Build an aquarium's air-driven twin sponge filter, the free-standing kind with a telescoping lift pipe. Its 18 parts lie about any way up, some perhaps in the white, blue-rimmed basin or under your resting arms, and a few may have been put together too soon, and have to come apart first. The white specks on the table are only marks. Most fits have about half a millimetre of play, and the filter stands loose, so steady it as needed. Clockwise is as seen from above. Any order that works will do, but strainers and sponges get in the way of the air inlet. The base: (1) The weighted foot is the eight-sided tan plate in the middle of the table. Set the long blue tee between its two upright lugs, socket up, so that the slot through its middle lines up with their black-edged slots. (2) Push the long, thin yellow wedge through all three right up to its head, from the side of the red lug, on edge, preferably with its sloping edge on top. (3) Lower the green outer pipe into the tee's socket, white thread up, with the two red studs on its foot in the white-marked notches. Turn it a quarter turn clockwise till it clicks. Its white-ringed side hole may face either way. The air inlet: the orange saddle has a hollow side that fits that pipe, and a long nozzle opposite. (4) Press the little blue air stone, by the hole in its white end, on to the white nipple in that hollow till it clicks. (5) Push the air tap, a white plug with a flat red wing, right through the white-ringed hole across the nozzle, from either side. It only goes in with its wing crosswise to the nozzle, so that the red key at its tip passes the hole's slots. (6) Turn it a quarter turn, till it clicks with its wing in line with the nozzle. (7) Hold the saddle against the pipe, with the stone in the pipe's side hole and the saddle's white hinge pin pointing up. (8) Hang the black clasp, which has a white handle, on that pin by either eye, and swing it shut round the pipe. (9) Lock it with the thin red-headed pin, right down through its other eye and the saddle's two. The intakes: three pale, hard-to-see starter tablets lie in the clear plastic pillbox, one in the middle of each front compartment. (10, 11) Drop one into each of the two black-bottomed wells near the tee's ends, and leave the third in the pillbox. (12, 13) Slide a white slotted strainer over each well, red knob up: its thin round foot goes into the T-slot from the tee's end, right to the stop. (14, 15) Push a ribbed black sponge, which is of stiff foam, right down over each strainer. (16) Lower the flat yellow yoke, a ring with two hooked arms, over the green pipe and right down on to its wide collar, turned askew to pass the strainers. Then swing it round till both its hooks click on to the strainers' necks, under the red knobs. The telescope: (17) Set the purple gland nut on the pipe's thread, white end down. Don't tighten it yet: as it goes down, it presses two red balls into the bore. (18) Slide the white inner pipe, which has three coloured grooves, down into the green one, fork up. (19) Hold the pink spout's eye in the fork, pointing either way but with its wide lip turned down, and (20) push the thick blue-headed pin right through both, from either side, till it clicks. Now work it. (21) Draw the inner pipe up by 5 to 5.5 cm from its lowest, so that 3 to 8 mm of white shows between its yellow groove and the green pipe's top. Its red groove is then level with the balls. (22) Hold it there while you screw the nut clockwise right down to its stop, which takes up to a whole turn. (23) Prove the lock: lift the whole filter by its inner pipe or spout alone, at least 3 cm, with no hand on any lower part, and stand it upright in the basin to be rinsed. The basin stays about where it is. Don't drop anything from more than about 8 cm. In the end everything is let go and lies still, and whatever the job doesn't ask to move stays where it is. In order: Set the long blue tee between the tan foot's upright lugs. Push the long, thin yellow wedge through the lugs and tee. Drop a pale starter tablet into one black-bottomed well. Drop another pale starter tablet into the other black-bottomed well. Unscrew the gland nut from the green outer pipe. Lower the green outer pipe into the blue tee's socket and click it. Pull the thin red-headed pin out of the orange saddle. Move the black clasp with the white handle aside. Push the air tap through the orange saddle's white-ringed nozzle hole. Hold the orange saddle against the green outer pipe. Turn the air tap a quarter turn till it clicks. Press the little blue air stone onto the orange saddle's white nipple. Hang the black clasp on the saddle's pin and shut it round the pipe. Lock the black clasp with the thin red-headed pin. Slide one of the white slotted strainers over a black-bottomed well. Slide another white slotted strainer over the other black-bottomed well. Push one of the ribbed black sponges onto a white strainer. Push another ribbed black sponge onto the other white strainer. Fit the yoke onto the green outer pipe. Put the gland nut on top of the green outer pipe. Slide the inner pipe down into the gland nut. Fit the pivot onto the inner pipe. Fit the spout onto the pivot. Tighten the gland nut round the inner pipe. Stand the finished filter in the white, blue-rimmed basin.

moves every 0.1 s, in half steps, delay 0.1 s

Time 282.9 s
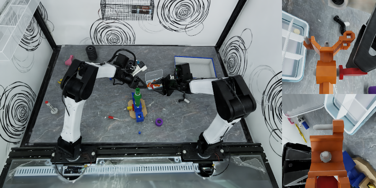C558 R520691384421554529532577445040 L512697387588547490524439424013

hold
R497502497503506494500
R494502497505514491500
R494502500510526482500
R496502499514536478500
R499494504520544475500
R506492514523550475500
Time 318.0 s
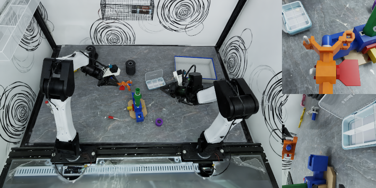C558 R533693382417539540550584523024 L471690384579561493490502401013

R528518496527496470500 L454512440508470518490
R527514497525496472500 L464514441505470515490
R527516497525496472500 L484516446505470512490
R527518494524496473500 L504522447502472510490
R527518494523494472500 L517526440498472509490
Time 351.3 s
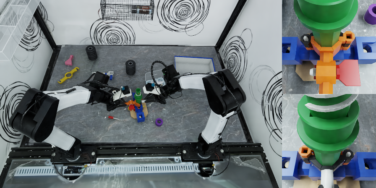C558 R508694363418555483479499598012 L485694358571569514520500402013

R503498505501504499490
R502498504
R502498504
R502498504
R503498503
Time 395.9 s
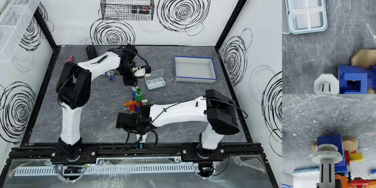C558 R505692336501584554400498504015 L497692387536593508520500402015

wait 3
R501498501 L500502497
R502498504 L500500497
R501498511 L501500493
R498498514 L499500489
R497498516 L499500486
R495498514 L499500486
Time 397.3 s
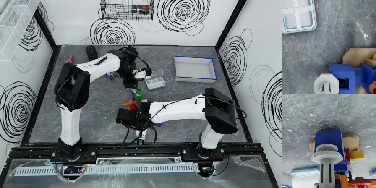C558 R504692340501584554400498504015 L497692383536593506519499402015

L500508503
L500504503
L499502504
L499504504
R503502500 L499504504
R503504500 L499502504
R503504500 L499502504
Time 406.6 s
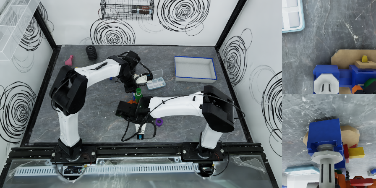C558 R503693346500584554400499501015 L498692377536593509520502402015

R497488521512504505490 L506508476490504499490
R497488521512504505490 L506508476490504499490
R498490517509504505490 L503506481493502499490
R496492513507502504490 L502504489
R498494509504502504490 L500502494497500500490
R497498503503500503490 L499502499500500500490
R497498500 L497500503
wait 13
R499498501501500501520 L499500501501498501520
R499498501501500501520 L499500501501498501520
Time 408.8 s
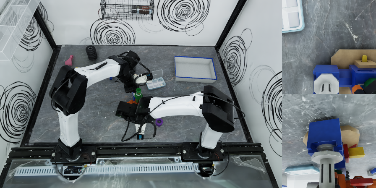C558 R503693346500584554400499501019 L498692377536593508520501402019

R499498501501500501516 L500500506503498500515
R504494501 L500498521510496501500
R507494498 L501498523510498501500
R508494500 L501498523510498501500
R516482488500500494500 L491486513507498504500
R521470476498500490500 L483474507504498504500
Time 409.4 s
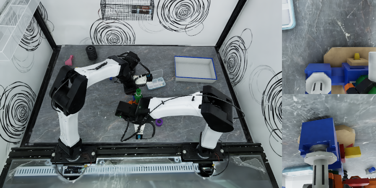C558 R502693346499584555400498501034 L498692375536593504519497402034

R519448464498500490500 L475450504504498504500
R512424454 L468424503506498503500
R502404456 L468406509508498497500
R504398463 L470394519514496491500
R505400494500504503513 L461412538518490483512
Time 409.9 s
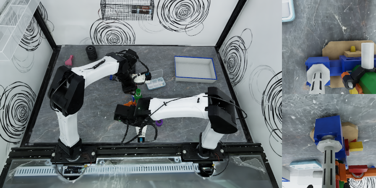C558 R503683340502584554400502501034 L494686374534594503521495402034

R504406520500504503513 L455434556520484478512
R503408535499502504507 L447454568520480478507
R500420554499500504510 L443470572520480478508
R495432565499496504510 L446474575522482479508
R490444571497494503506 L443474578523482478505
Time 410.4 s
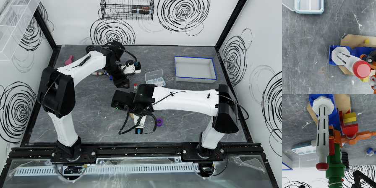C558 R502668348501583555400498505056 L483682382542590510534495406053

R488462549496492502500 L461468564524488482500
R483480549496492502508 L458470565524488482507
R482492553493494502508 L454472569526488483506
R474494568492498506505 L442474577524486482500
R477490552493498507500 L454474566523490486500
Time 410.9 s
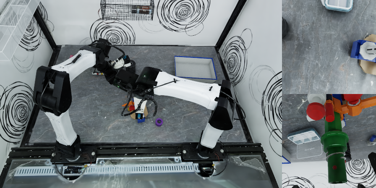C558 R502664361502584554400498507064 L473682392548586520545495411059

R477492538492504515500 L454480566522490487506
R479494527491508519500 L456490568522490487506
R476496530488514522500 L443496578520488486500
R480496522491512519500 L451498566519490490500
R480498522491516522506 L448500567519490490506
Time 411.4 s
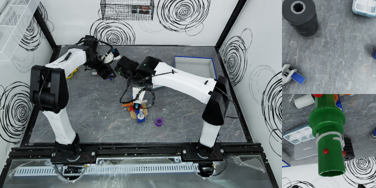C558 R501664370500586551401492515065 L462683402551581529554496416065

R478498521490518523506 L450492571522490490506
R475496528489522528500 L441494581523486489500
R477496522490518523500 L450492571521488492500
R481498521490518523500 L448488577522488493506
R480498520490520526500 L448480582526488491506
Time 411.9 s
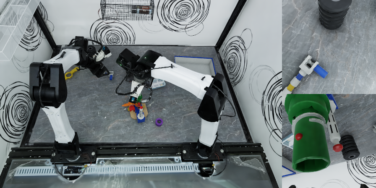C558 R501664374498588547405484527070 L453686409552578535561495421073

R477498525489522528500 L436482593528486490500
R477496520493518523500 L446482575525488493500
R476496521491518525506 L443484575522486493500
R474498520490520526506 L445482579525486493500
R474496525490524529500 L434484591526484491500
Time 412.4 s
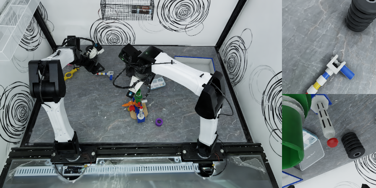C558 R500665378495590543411476540076 L444688419553573543566496425076

R478496521493518523500 L443484575524486494500
R478498521493520526500 L439486574522486496500
R476496521492520527500 L439484577524486494500
R470496527490524532500 L431488589525482493500
R472498531490526532500 L419494591525478493500
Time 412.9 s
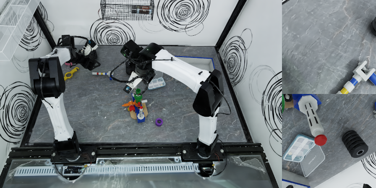C558 R501666383492591540421470553076 L434691430552568552573496432076

R470498530492526533500 L417496592525478493500
R472498528491526535500 L422492593527478494500
R469498534489530539500 L427490593528478493500
R467498540488536540500 L431492592528476493500
R464498543487538545500 L449484572525482496500
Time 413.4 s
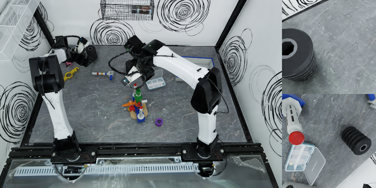C558 R500668389487592537438463569076 L422697443548562562582495442076

R464500543486540546500 L465476551523488499500
R465500542487538547500 L475466537520494502500
R463498545487540547500 L478464534520496505500
R460498545488538549500 L479466529519496503500
R460500545486538549500 L479468527517496505500
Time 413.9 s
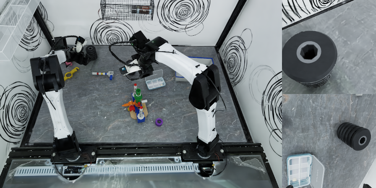C558 R500670397478591535466459585076 L420697446547559566584495445076

R461500546487538550500 L480474522516498503500
R463502545487538550500 L482480517510498504500
R463504545487538550500 L489488509506498503500
R463510545486538549500
R464514546484536550500 L504506498
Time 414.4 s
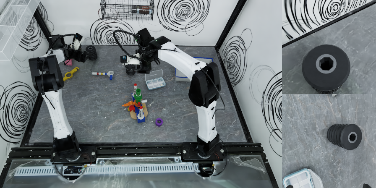C558 R498672405466587536499461592076 L417693450545554571585500447076

R466516547484536550500 L503508497
R466516547484536550500 L503508497
R464512549486534552500 L503508497
R464516549486534552500 L503508497
R469520547486534552500 L503508497
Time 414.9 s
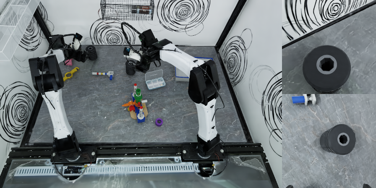C558 R498677413456582538530473592076 L417693450545554571585500447076

R470522546486532549500 L501508496
R470520543487528545500 L500508497
R468512539491524540500 L500508497
R471508533495518536500 L500508497
R472504526497512530500 L500508497
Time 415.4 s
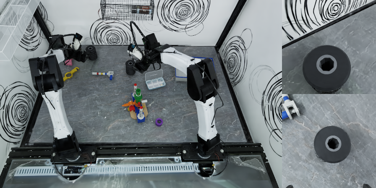C558 R498684418450577540552489585076 L417693450545554571585500447076

R473502524499508526500 L500506497
R476504524498508523500 L500506497
R478506521498506523500 L500504497
R480508520498506520500 L500504497
R480506517498504520500
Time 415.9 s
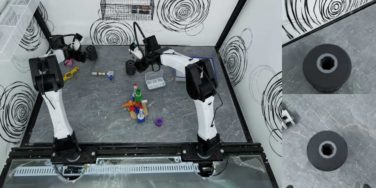C558 R497687421447574542558495581076 L416693450544555571585500447076

R480500514501502517500
R479496511502498515500
R481492510502496513500
R481492510503496511500
R481492510503496511500
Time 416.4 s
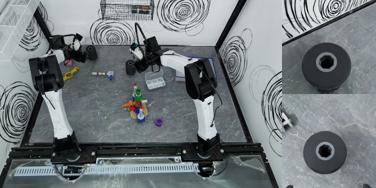C558 R497688422446573542560498580076 L416694449544555571585500447076

R481492510503496511500
R483492507503496508500
R489490506503498505500
R493488505
R496490504
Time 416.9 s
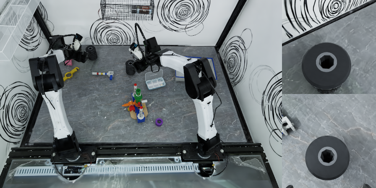C558 R495688422443571542559500580076 L416694449544555571585500447076

R497492503
R497492503
R499494501
R499496501
hold
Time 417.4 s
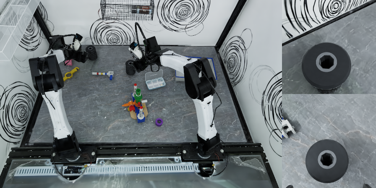C558 R494687423442570543559500581076 L416694449544555571585500447076

hold
R490510505 L510506509
R479518508 L520514520500502500500
R471532517 L526520534
R470540519 L528514544
R470538516 L527500545507500501500
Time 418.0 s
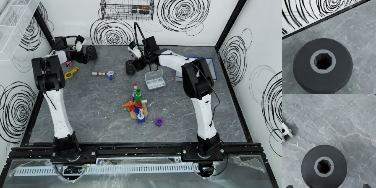C558 R492690426442570543560500580076 L420700452545557568584498446076

R478524507 L513486533507500501500
R482516508 L506482532509498502500
R484510509 L503482532509498502500
R482512511 L505486531509498502500
R483518507 L509490529507498501500
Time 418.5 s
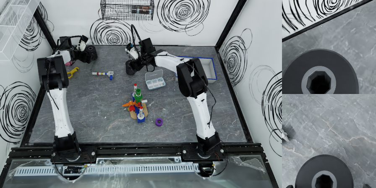C558 R489694428442570543560500580076 L422702456545557569584498446076

R487516502 L508486524507500501500
R487516502 L507484525507500501500
R488514505 L506482527510500501500
R486514506 L506482527509498502500
R487514502 L507484522507498501500
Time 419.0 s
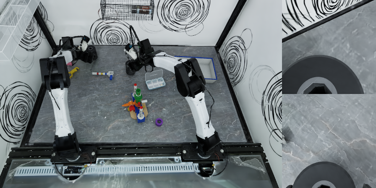C558 R487696430442570543560500580076 L423705457545557568584498446076

R491510498 L504480520509500502500
R494506497 L501476520510500501500
R494504497 L500474518510500501500
R496506499 L500474518510500501500
R496506499 L500474518510500501500
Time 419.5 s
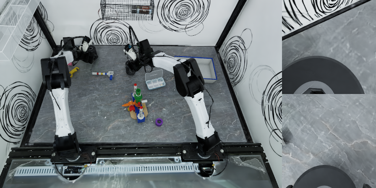C558 R486697430443570543560500580076 L424705458545557568584498446076

R496504499 L499476516509500502500
R497506497 L499484510
R499504499 L502492504
hold
hold
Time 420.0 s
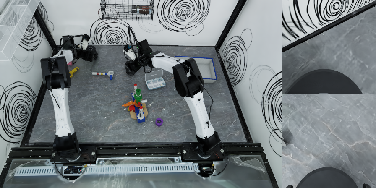C558 R486697429443570543560499580076 L424702460545555570584500446076

hold
hold
R500502500499498501495 L499498501500500500495
R500502500499498501495 L497498500500500500495
R500500500499498501490 L499498499500500500490
R500498500499498501490 L499502499499500499490
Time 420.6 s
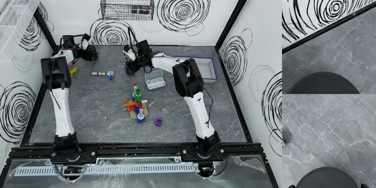C558 R486698429443570543560499580068 L424702460545555571584501446068

R500496500500498503490 L499502499499500499490
R501496501501498501490 L500502497499500499490
R501496501501500501490 L500502497499500499490
R500496500500500500495 L500502497499500499495
R500498500500500500495 L500502497499500499495
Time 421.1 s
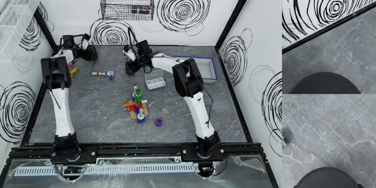C558 R486698429443570542559500580061 L424702460545555571584501446061

R500498500500500500495 L501502499499500499495
R501496501500500500505 L501502499499500499505
hold
hold
hold
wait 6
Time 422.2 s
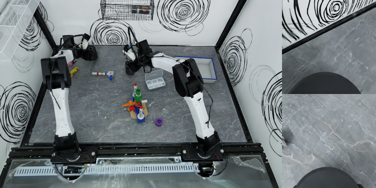C558 R485698429442570542559500580061 L424702460545555571584500446061

hold
hold
R503486494499500499500
R507472490496500496500
R506444484494500495500 L503490494497500500500
R506414481494502495500 L502476491496500499500
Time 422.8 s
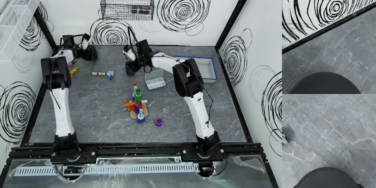C558 R486697428444572540559501580061 L424702460545555571584500446061

R506416484 L502474491
R511388472497506495500 L506446487496504499500
R516362461497510495500 L512420484497508497500
R517352451497512495500 L528410469501518499500
R515354444500514497500 L544398457507524498500
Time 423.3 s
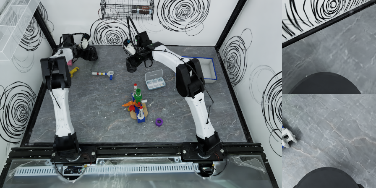C558 R487682425447576538561503579061 L425701457548559565583493445061

R518374441498514496500 L555386450516530501500
R517418454497512495500 L549398461517526502500
R519430452497512495500 L553410456517526502500
R524432446497514495500 L555422447516526501500
R526416435498516493500 L562426434513528501500
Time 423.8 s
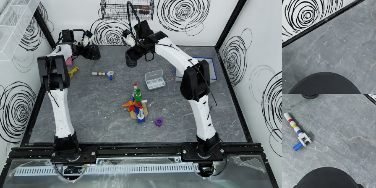C558 R488667418450577540565503576061 L433691450556557560576493435061

R520420445501514496500 L550426453516524503500
R522420442503514497500 L551420455519524503500
R524426441503516497500 L554420449518524500500
R529424432501518496500 L560424433516526501500
R525438442501516496500 L548430449516522501500
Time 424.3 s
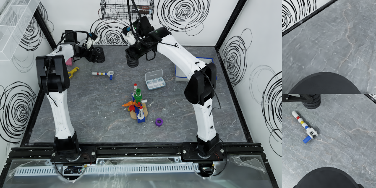C558 R490655409454578542569502572061 L443686440564557552567492426061

R526446438501516496500 L551428449517524499500
R530454433500518494500 L552430445517524499500
R536452424500520494500 L560434430514526499500
R529456438501516496500 L551438443514522499500
R531456436504518498500 L554434443515522498500
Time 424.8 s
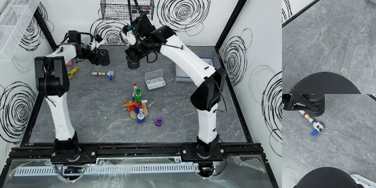C558 R492644395458579545573501568061 L454680428571556543556493417061

R535462434504520496500 L553436440515522498500
R538466421504522496500 L558438429513524498500
R531466439505518497500 L549440442514522499500
R535468437506520500500 L552440442515522498500
R535474437508522500500 L552444436514522496500
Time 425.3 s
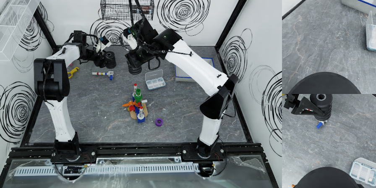C558 R494639383461578548577500564061 L463675419576554536547494412061

R537480423507524498500 L558444426512524495500
R532480440508520500500 L548446441512522495500
R534484444509522502500 L549444439515522495500
R536494441510524504500 L549446436512522495500
R536502430512526505500 L557446425512524495500
